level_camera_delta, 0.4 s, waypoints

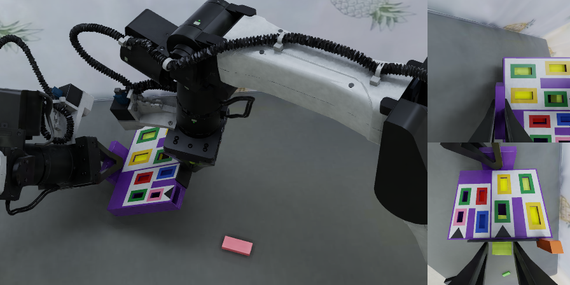R -26 674 462, -7 99 9, 24 -7 97, 40. L -155 748 494, 62 65 44, 78 -59 -23, 12. Camera 808, 0 81 58, 100 0 0

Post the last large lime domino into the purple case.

R548481494499500499501 L499502499499501502488
